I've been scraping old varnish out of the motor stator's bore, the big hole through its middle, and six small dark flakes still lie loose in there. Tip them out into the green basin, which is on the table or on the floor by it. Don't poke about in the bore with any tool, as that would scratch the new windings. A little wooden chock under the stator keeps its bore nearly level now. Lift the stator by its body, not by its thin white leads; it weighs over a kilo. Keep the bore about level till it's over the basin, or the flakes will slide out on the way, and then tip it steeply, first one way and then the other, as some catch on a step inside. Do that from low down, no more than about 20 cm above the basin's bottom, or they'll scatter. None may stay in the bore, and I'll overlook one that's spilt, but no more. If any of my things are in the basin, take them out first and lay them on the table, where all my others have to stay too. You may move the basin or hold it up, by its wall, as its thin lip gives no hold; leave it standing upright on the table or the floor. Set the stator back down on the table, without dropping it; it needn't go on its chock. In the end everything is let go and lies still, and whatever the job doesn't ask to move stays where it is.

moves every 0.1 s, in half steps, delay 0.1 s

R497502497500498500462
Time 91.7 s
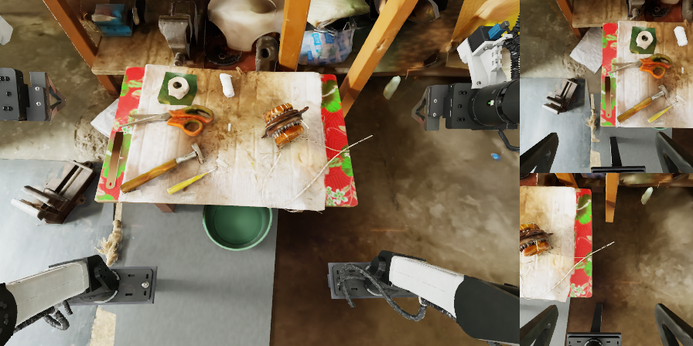C568 R585605324498589546600501503094 L411604321499587550600500501094

R495504495500496500462
R486510489500492498480
R479514483501488496500
R470516472503480495500
R463512467506474491500
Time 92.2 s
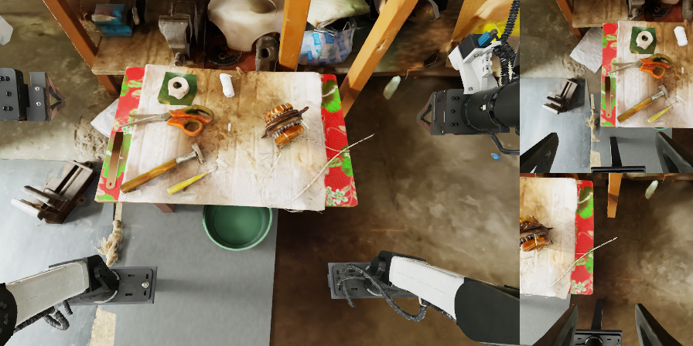C568 R583609322497590543600501505056 L411604321499587550600500501094

R456518461507470489500
R452524458507466487500
R449530455507464487500
R451530456508464485500
R451530456508462485500
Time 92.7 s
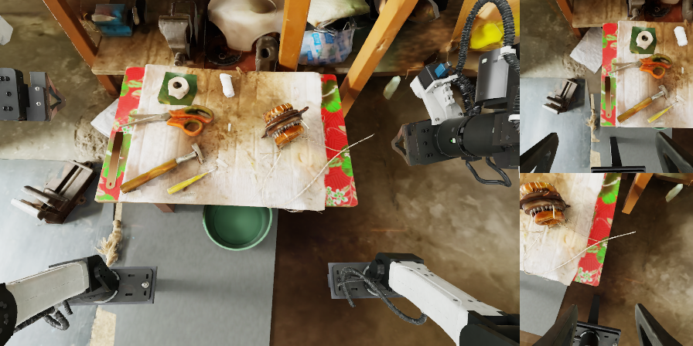C568 R573616313491591541596497527056 L411604321499587550600500501094

R452532458508464485500
R452534458506464485500
R452534458505466487500
R454534458507468487500
R456536459507470487500
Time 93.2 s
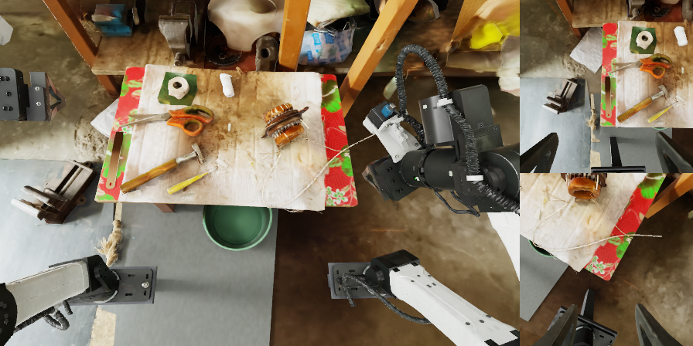C568 R560626301486592537582490556056 L411604321499587550600500501094

R456536459507472489500
R456534461507474489500
R455534463506476491500
R455536463506476491500
R455536463506478491500
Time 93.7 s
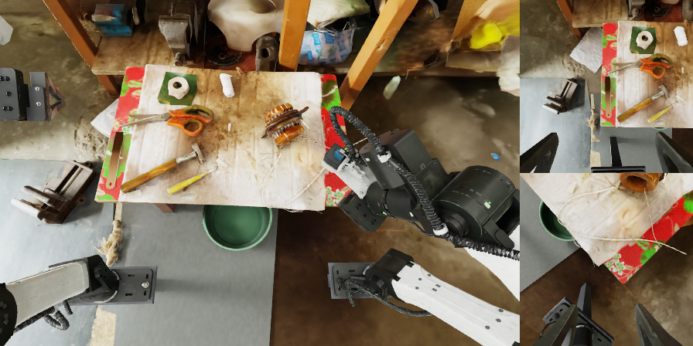C568 R549634291484593532565485575056 L411604321499587550600500501094

R455536465508478492500
R452538466508478494500
R452542470506480493500
R451546474506480493500
R450548476506480493500
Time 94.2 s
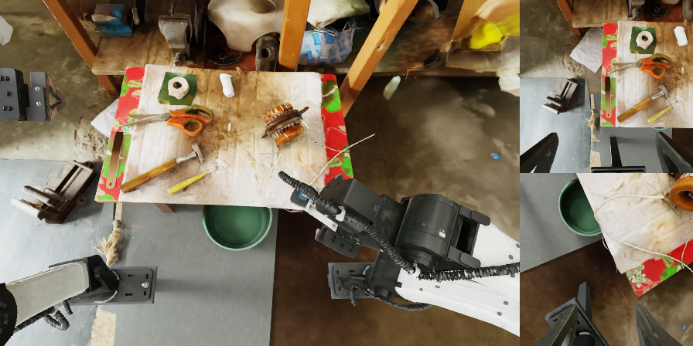C568 R538643280482594529542481589056 L411604321499587550600500501094

R449554480506480493500
R449556482505480495500
R448556486505482497500
R445560487504482499500
R445562489504480499500
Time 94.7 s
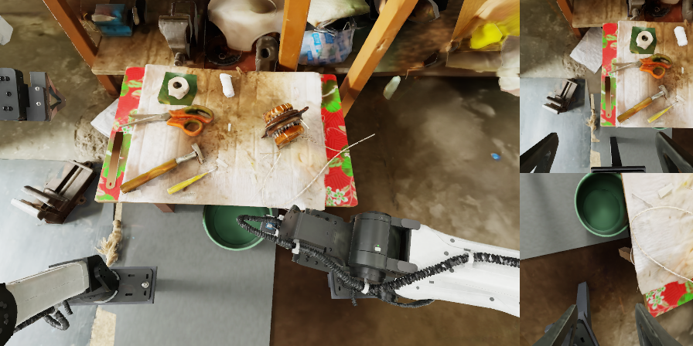C568 R530655275484596525526480594056 L411604321499587550600500501094

R443564489504478499500
R444564487504476499500
R442566486504476499500
R444568487504476499500
R445568489502478499500
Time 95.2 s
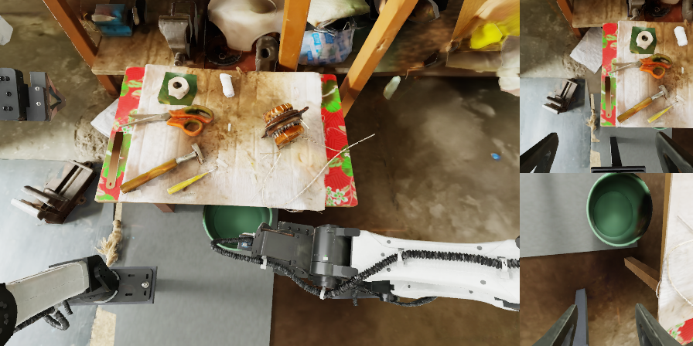C568 R520670271486596522511479597056 L411604321499587550600500501094

R450570492502480500500
R454572495501482502500
R460576497501484502500
R462578497501486502500
R463580501501490504500
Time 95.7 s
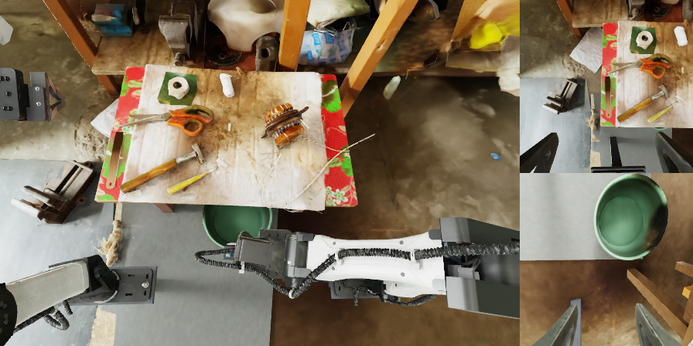C568 R514684271486597522503478598056 L411604321499587550600500501094

R464582504499492504500
R467582509499494506500
R469582511499496506500
R471582512501496506500
R470582514501498506500
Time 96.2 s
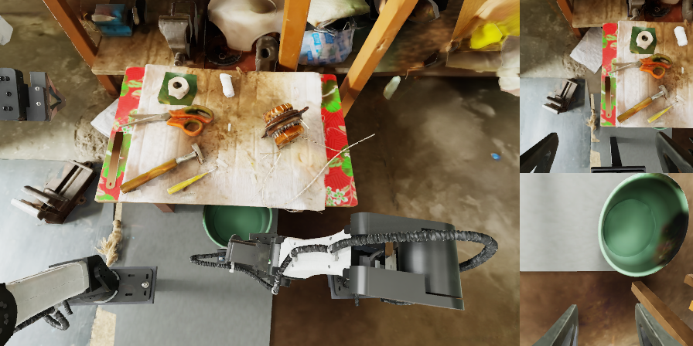C568 R509703272486597522499478598056 L411604321499587550600500501094

R470580515501498506500
R467570517501498506500
R464548514500498508500
R462536512500498510500
R469530509498498508500
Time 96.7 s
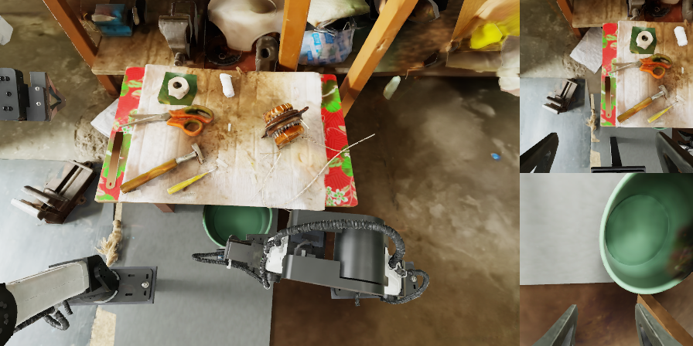C568 R506716274485596522499478597056 L411604321499587550600500501094

R477534509
R484528507
R486524505
R488522505
R490524506
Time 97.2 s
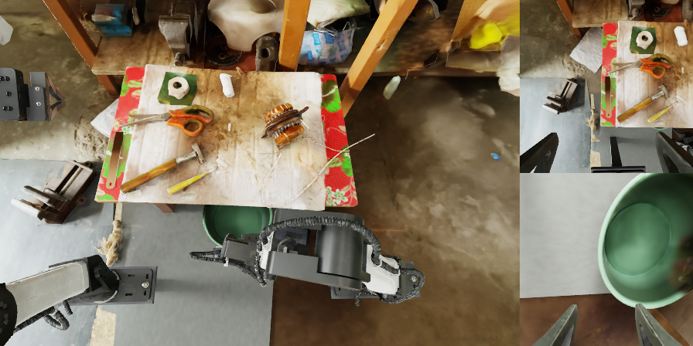C568 R503721275483596522499478597056 L411604321499587550600500501094

R494524507
R495522505
R495520505
R495516503
R497512503
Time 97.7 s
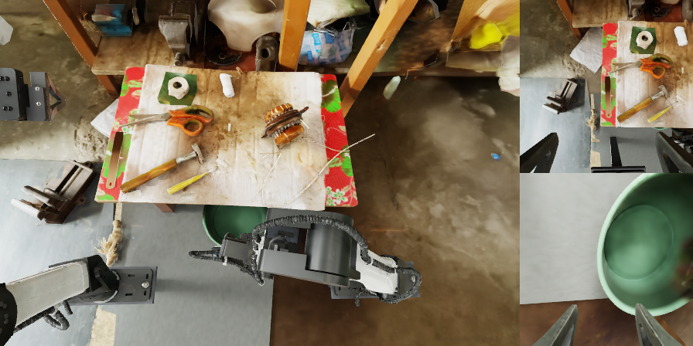C568 R503724276483596522499477597056 L411604321499587550600500501094

R500510502
R500510502
R501510502
R501510502
R502508500
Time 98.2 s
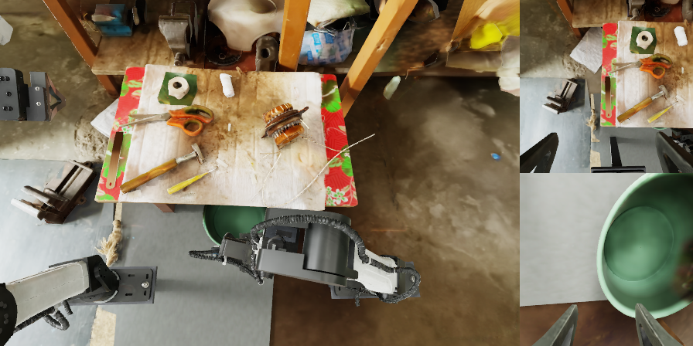C568 R502725276483596522499478597056 L411604321499587550600500501094

R502504500
hold
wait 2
R500506500
R498512501500498498500
R491528502500494498500
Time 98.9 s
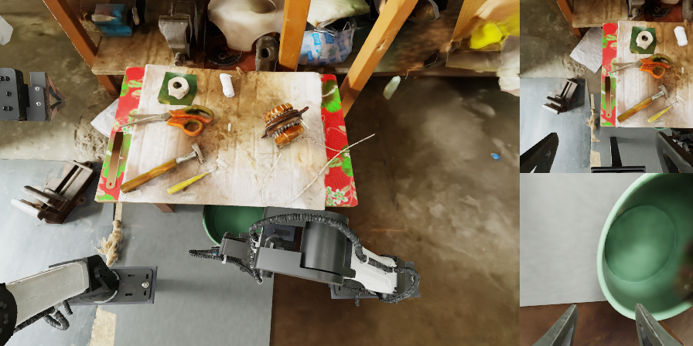C568 R502726276484596521498478598056 L411604321499587550600500501094

R485538503502492500500
R478546505501490502500
R474548506501488502500
R471544508501490504500
R473540508501492504500
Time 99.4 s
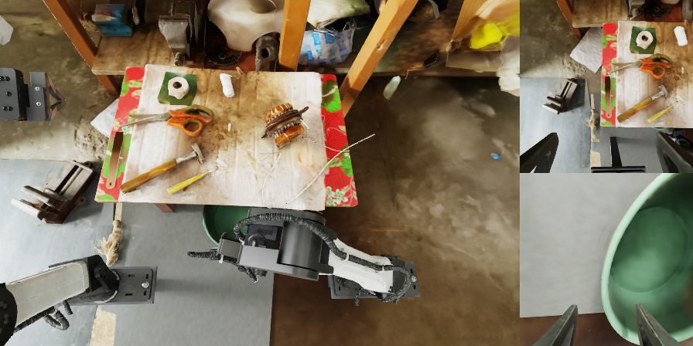C568 R500735277485597520493478597056 L411604321499587550600500501094

R485524505501494504500
R489520504
R491518504
R489520504
R491520504
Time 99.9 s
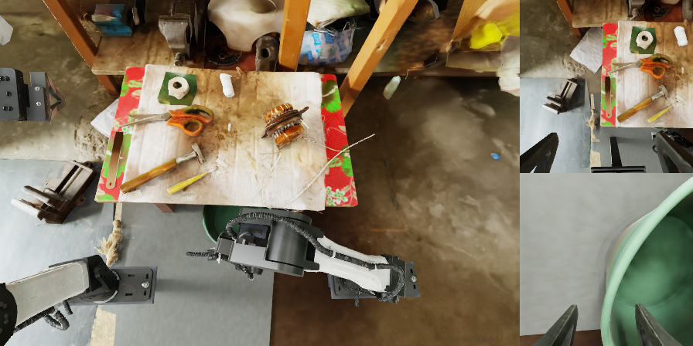C568 R498740278483596520490478597056 L411604321499587550600500501094

R493516504
R495516505
R495512503
R495510503
R496510501
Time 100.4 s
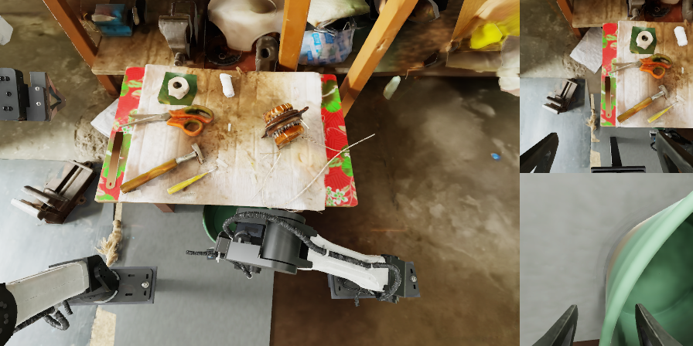C568 R497744279483596520490478597056 L411604321499587550600500501094

R496506501500500502460
R500504500500500502460
R500502500500500500464
R500502500500500500483
R502502500500502500493
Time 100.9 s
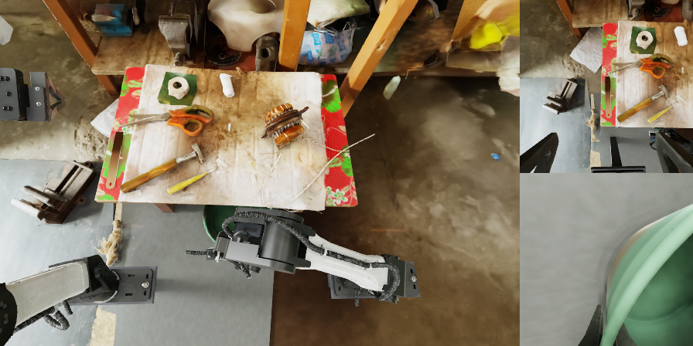C568 R496745278482596519490479597008 L411604321499587550600500501094

R502502500500500500492
R502500500500500500492
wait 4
R502496499 L506502501500502500462
R502490499 L512504503500504500462
R506480491 L527508506501508502480
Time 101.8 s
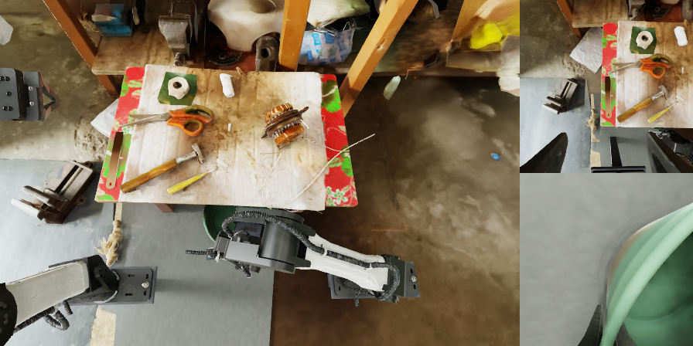C568 R496745278482596519490479597008 L411604321499587550600500501067

R508470483 L541512510501512502500
R516462467 L556514513503514503500
R517456453 L564512515507514504500
R509454436 L572512517509516506500
R500458430504504507492 L574510517511516507500
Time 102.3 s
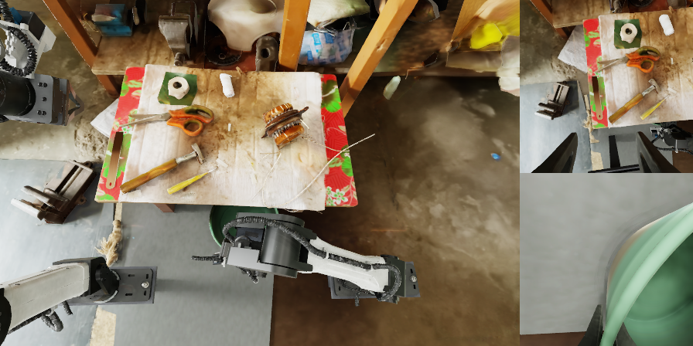C568 R502744273485597517488481597008 L422609323505588547599501488057

R496460429506506510492 L571506521513514507500
R496462431505508512492 L571508523513514505500
R495462435507510512492 L570508525513514505500
R495462435507510514492 L572510525511514505500
R495464435507510514492 L574514528509514504500
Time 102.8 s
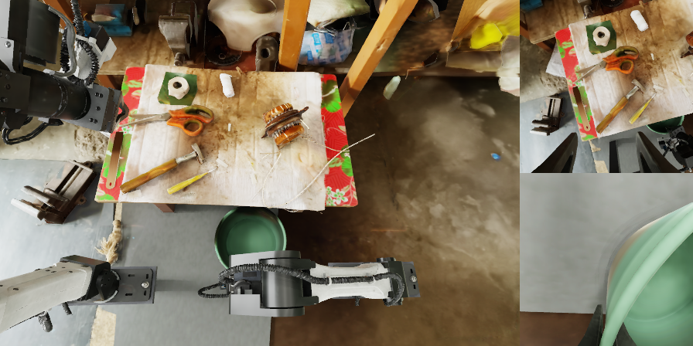C568 R509743255487598515485483597008 L441613326511587548595505470057

R495464435509512514492 L575520530507514504500
R493464435509512514492 L575526532507514506500
R497464436509512514492 L577524532507514506500
R500464438511512513492 L579522533509516504500
R504464439511514513492 L579522533509516504500
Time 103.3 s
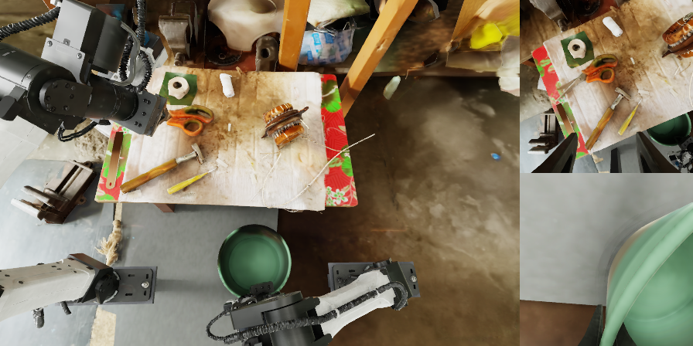C568 R513743239484598514484484597008 L458618329516587547589508455057

R506468448512514511492 L579520531509516504500
R508472457512514509492 L581522531507518504500
R499482471514514510492 L581520531509518504500
R495490478514512510492 L582514534509520504500
R494498492515510508492 L586504535514520503500
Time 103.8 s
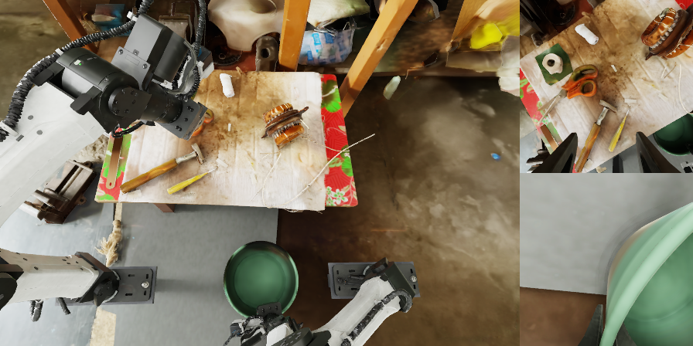C568 R516743226483598513487484598008 L473626332519588544582510444057

R501508504516508504492 L590500538514522501500
R507510514514506501492 L590500536514522501500
R509510514512506501492 L590502536514524503500
R509504514510506500492 L591504534514524503500
R509502514510506500492 L591504532514524503500
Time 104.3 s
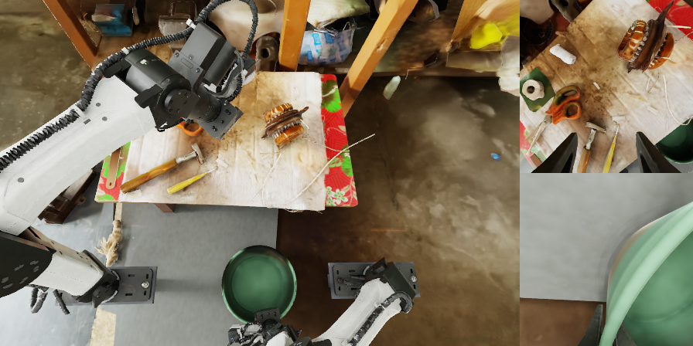C568 R515745225481597516488482598008 L490631336524587542572513432057

R509502514508506500492 L591506532512524503500
R509502514508506500492 L591506532512526503500
R509500514508506500538 L592508530512526503500
R509500512508506500538 L588510527510526502500
R507500512508504500526 L567504520508520500500
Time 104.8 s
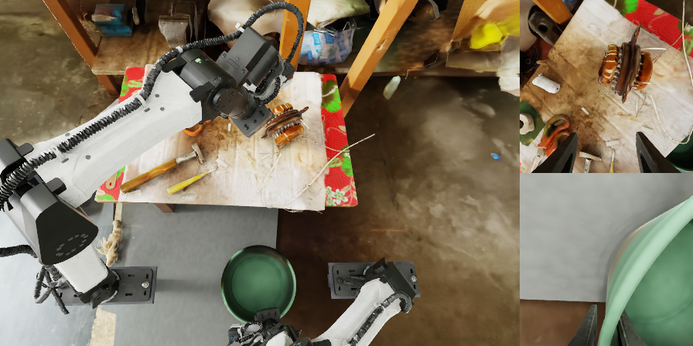C568 R515745226481597517490481598032 L505635340527587541562517423057

R504498507506502499500 L562502517508518500500
R505496503 L555500513506516499500
R505498503 L558500514506516499500
R504498501 L548504507504514501500
L540506503501512502500
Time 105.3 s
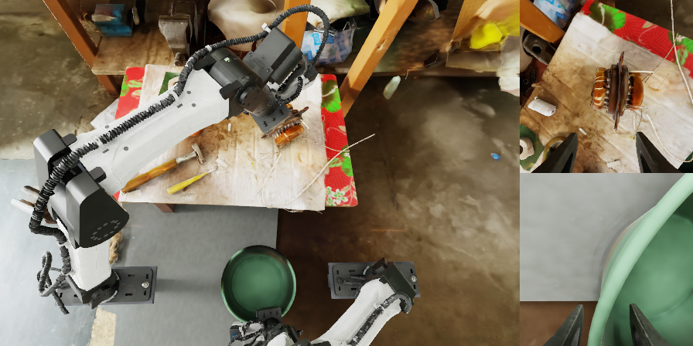C568 R516745227481596521492478597045 L516636344531586542554521418057

L534506502501512502500
R499498498 L531506501501512502500
R497498497 L528510496499510504500
R497498497 L526510496499510504500
R497498497 L528510496497510503500
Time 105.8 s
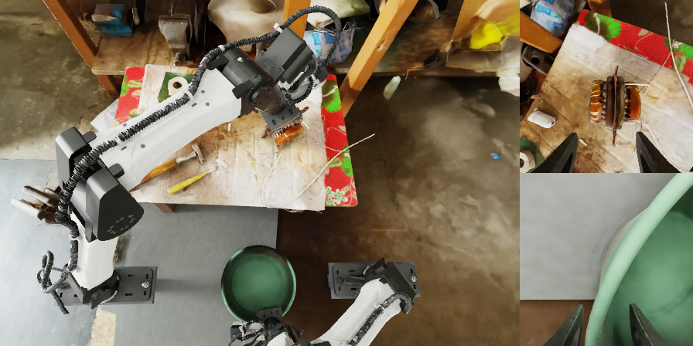C568 R516745227482596521491477597045 L520637346532585542551522417057

R497498497 L524512493497510503500
R497498497 L520510492497508503500
R497498497 L513510489497508503500
R497498497 L511506488497506503500
R497498497 L511506490496506501500
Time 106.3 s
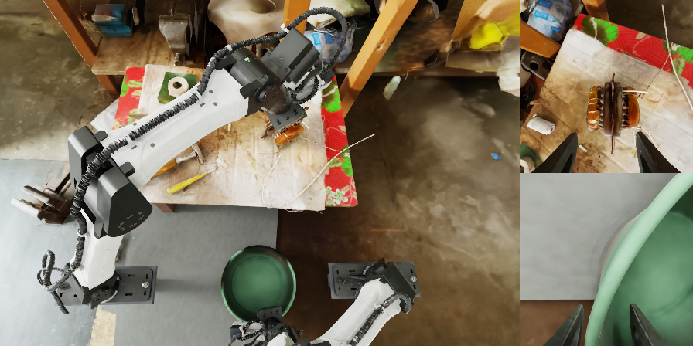C568 R516745227482596521491477597045 L522638346533585542549523416057

R497498497 L511506490496506501500
R497498497 L511506490496504501500
R497498497 L508506492
R497498497 L504506493
R499498498 L501504496
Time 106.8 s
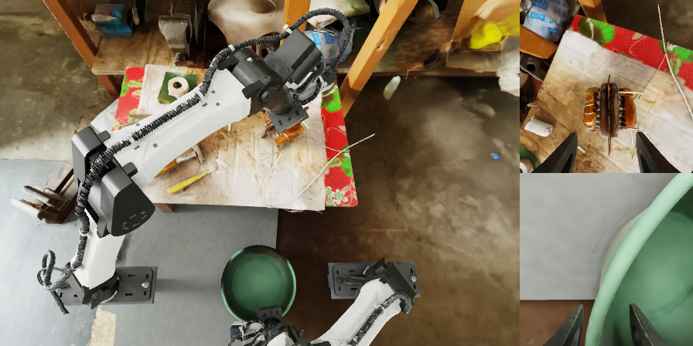C568 R516745227482596521491477597045 L524638345533585540547522414057

hold
hold
hold
R499492496 L501504504
R501484494 L501510504
R505466489 L502522509
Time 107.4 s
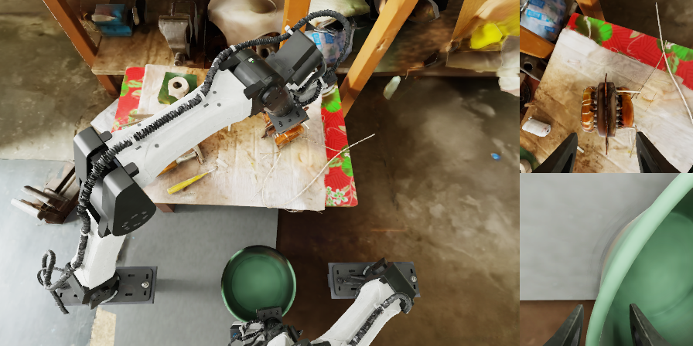C568 R516745227482596521491477597045 L524639345533586539547521414057

R510448486 L504534511502502500500
R512428484 L507546516
R519416488499506498500 L508556518
R523432499499508496500 L508546520
R523432506497512495500 L506540520
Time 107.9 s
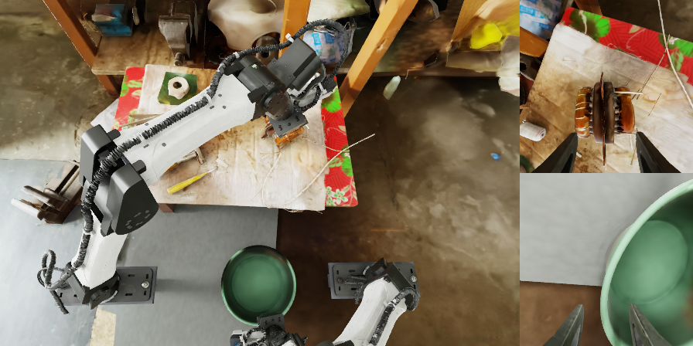C568 R516732223479596519489479597045 L524645345532587538545522413057

R526430510497514493500 L504534519
R530426511496514491500 L502534519
R524420510494516490500 L502534517
R525420516492518490500 L500532516
R531418524493520488500 L498532518
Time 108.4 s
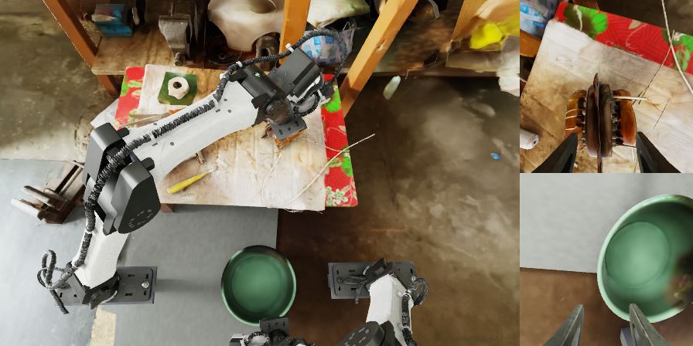C568 R516716222479596516494482598045 L525649346532587538544522413057

R531446524495518486500 L496526518
R531446526495518486500 L496520518
R533442526493518484500 L496518518
R530424528491522486500 L494518517
R524440522492518490500 L492520515
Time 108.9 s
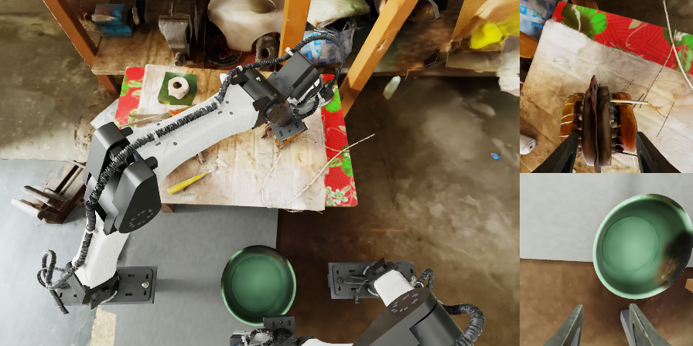C568 R518703224482597513500486599045 L526651346533586539544522413057

R528442521493518488500 L490520514
R532440522493518484500 L490518514
R526422522491520486500 L490516514
R515436514492518490500 L492516515
R512434509490518491500 L491512512
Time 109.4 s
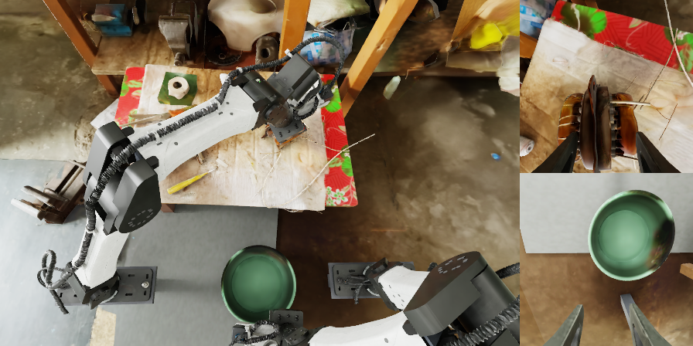C568 R519687228485598510509491599045 L526652347534585539544522413057

R520432513490518489500 L490512508
R519416517488522489500 L487512503
R510432511489518493500 L486512499
R515436516490520491500 L486514497495498505500
R521436525490524489500 L486512497495498505500
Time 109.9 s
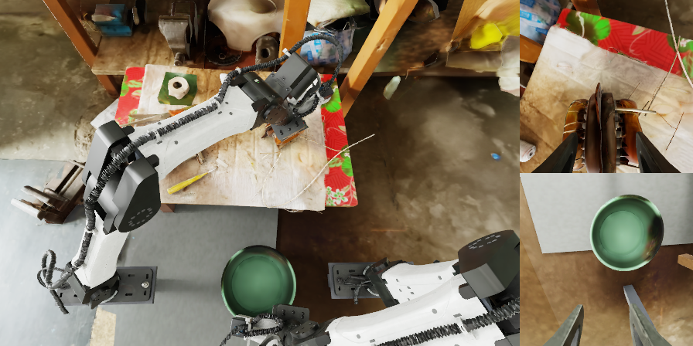C568 R520675230487599507516496599045 L527652349536584541545523414057

R518436527492524490500 L486512497495498505500
R515432534491530496500 L486512497497498505500
R519438543491534494500 L486512497497498505500
R522448563493542494500 L486514497496498507500
R520454571495546497500 L485514494496498507500
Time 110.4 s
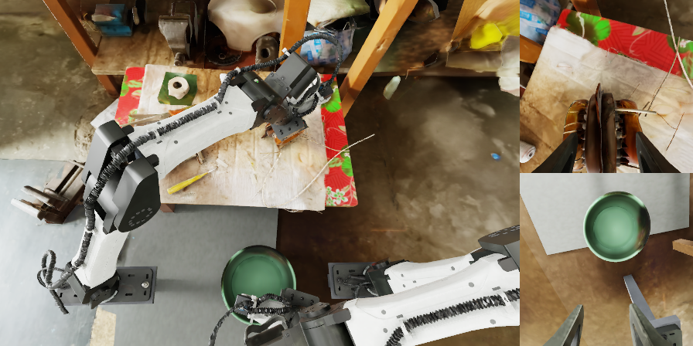C568 R522663238490599505531498595045 L527652349536584541545522413057

R520460572496546499500 L485512494496498507500
R518462572498546500500 L485512494496498507500
R516462574498546501500 L487512495495498505500
R513462575497546503500 L487512495495498505500
R515462577499546504500 L487512495495498505500
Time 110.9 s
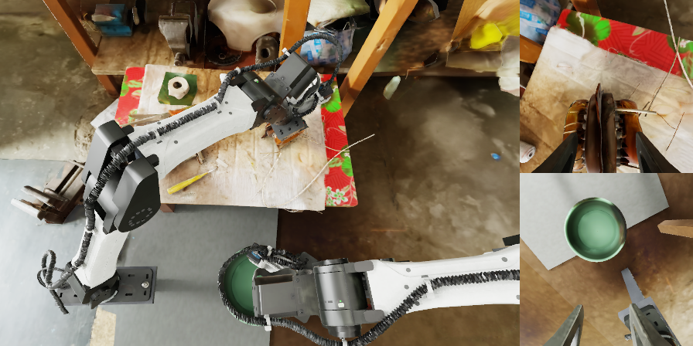C568 R525657254491599508557498582045 L527652349536584541545522413057

R517460576499546504500 L487512495496498507500
R522460573501544504500 L487514495496498507500
R528462572503544503500 L487514495496498507500
R537462570503542503500 L487512495494500507500
R541462571503544503500 L487512495495500505500
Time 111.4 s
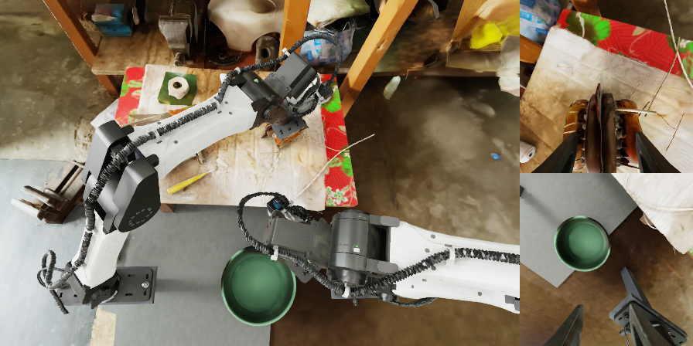C568 R529651269492599511579500561045 L527652349536584541545522413057

R545462570505542503500 L487512495495498505500
R545462570506542501500 L485514494496498507500
R545462570508540502500 L487512495496498507500
R545462570508538502500 L487514495496498507500
R548460569508536502500 L487514495496498507500
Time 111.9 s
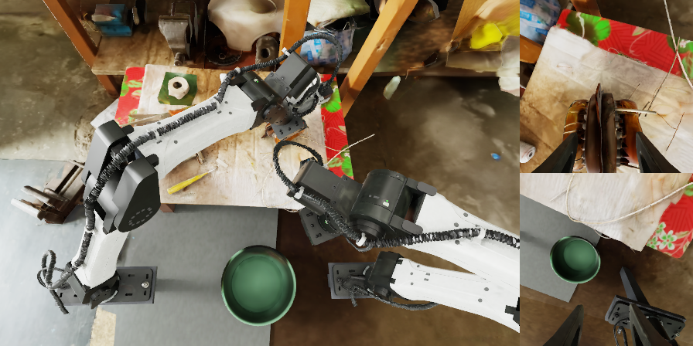C568 R538644285495599515595500531045 L527652349537584540545522413057

R550460567508536502500 L487512493495500505500
R553458564508532500500 L487512493495500505500
R554458558508530500500 L487514495496498507500
R560456551511526498500 L487512495496498507500
R563454546511522496500 L485512494496498507500
